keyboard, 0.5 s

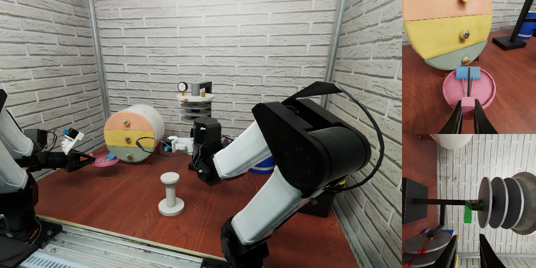R 0 233 668, -5 -1 100, -4 -100 -1, 28. L -426 360 758, 67 29 69, 72 -3 -69, 14. Camera 462, 0 32 95, 100 0 0

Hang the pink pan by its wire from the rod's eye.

L> d41 r16 s6 i1 e5 x14
